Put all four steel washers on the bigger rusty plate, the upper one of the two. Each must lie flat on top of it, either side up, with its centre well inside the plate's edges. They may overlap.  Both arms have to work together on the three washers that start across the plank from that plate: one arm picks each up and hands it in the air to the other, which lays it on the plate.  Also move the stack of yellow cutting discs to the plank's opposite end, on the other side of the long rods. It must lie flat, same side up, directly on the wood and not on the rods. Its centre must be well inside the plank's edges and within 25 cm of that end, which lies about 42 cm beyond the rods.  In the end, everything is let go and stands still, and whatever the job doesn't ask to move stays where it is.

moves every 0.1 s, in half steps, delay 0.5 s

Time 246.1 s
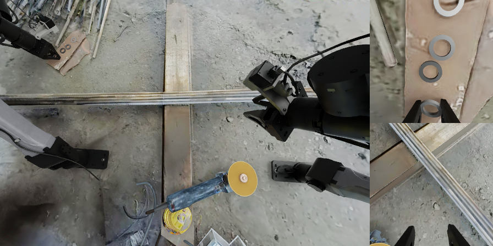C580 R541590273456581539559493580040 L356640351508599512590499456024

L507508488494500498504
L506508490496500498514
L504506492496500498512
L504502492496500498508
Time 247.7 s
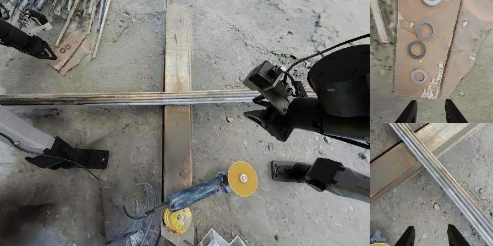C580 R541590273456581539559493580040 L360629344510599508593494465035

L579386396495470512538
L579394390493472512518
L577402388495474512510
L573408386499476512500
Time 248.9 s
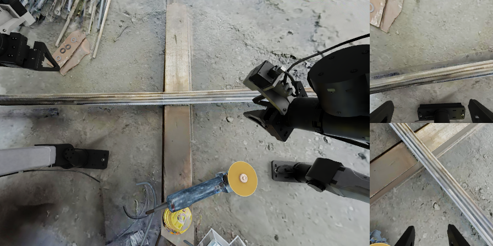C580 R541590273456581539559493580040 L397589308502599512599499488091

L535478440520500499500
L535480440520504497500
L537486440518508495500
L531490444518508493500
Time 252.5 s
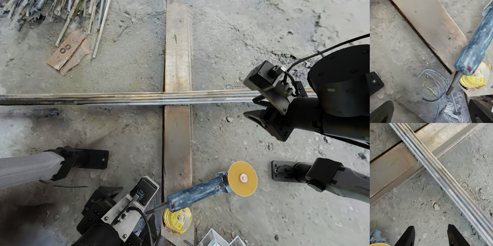C580 R541590273456581539559493580040 L470588223518596520579498439091

L564488451501474472500
L560506455503472476500
L556522459505470478500
L548522466507474480500
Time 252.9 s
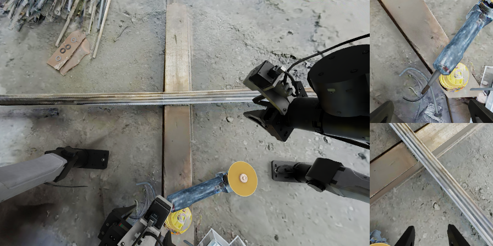C580 R541590273456581539559493580040 L478589214521595522584494446091

L539536472511474483500
L531538480511474485500
L527536487513476485500
L524530491511484487500
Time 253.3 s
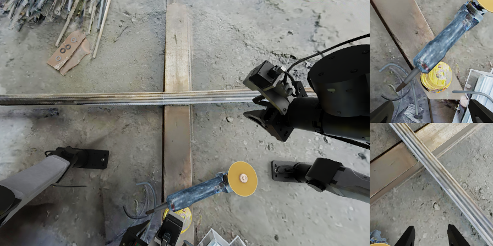C580 R541590273456581539559493580040 L486593205523594523589489456091

L522520493511490487500
L518512495509494488500
L516510495509496488500
L514506497510498490500
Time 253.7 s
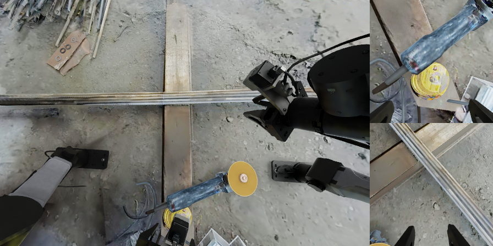C580 R541590273456581539559493580040 L489604201518593531594493467091

L510506498510500490500
L508510500510500490500
L508510500510500490500
L510510500509500488500
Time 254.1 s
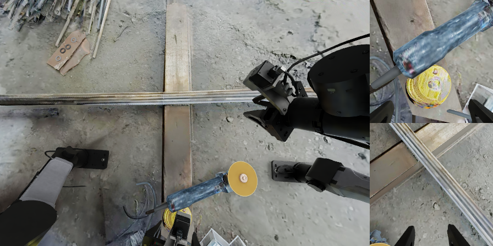C580 R541590273456581539559493580040 L491609200515593533595495471091

L510508498507500488500
L510504500507500488500
L510494500507500488500
L510488498507500488500
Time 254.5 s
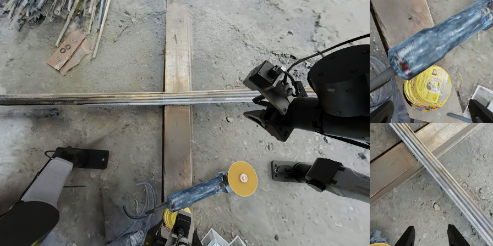C580 R541590273456581539559493580040 L491612200515593534596495471091

L508488500507500488500
L508488500507500488500
L508488500507500488500
L508486500509500488500
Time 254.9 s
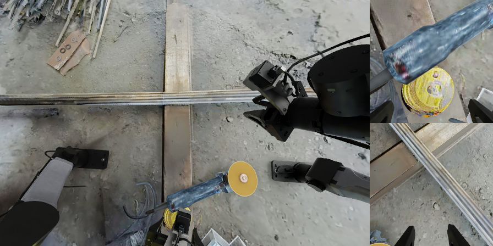C580 R541590273456581539559493580040 L491615200515593534596496471091

L508486502509500488500
L506488502508500490500
L506488504506498492500
L506488504506498492500
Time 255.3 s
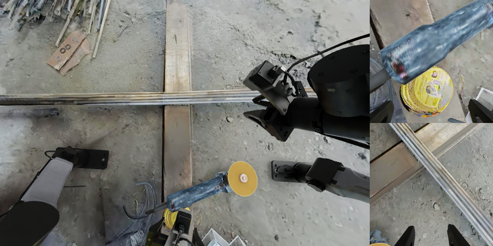C580 R541590273456581539559493580040 L491615200515593534595495471091

L506488504506498492500
L506488504506500492500
L506488504506500492500
L506488504506500492500
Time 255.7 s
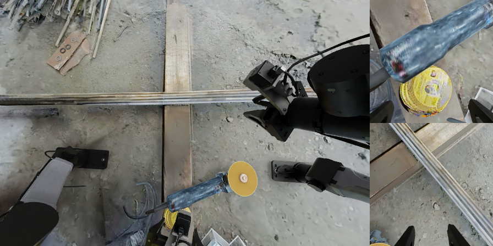C580 R541590273456581539559493580040 L491615200517592535595494470091

L506488504506500492500
L506488504506500492500
L506488504506500492500
L504490502506500494500
L502492500
L502492500
L502494500
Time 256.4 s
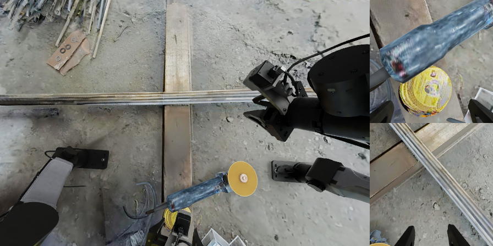C580 R541590273456581539559493580040 L491615200517592535595494471091

L500494500
L500494500
L500494500
L502506498500500502500
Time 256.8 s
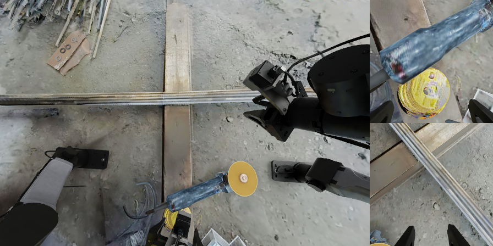C580 R541590273456581539559493580040 L492614200519591537595492470091

L502518498502500504500
L502530498504500506500
L502540498506500510500
L502546498506500510500
L502544498506500510500
L502536498504500508500
L500534498504500508500
L502524498504500506500
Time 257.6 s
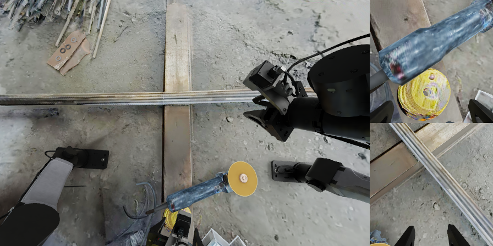C580 R541590273456581539559493580040 L492616200518591538595494470091

L500524498
L500522498502500504500
L500522498502500504500
L498524498504500506500
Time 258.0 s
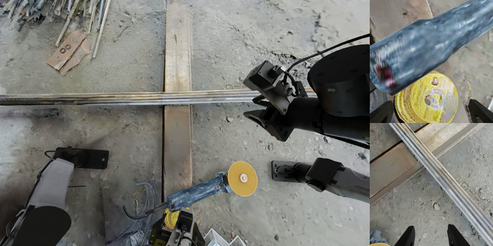C580 R541590273456581539559493580040 L491622200513590542595500470091

L498528500504500508500
L496528500504500508500
L498524500504500506500
L498522500504500506474
